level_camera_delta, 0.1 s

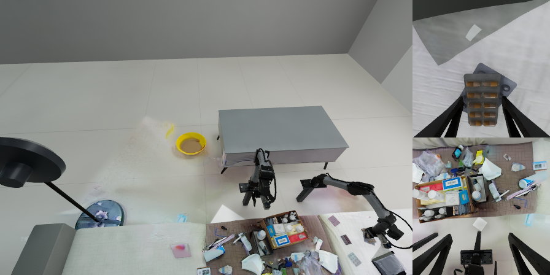R 370 1291 509, 3 88 -47, -100 1 -5, 93. L 1220 1586 385, 3 99 -17, -99 0 -16, 64. Camera 1601, 0 76 65, 100 0 0

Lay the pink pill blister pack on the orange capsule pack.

R500500500500500500501 L499489497499501500513
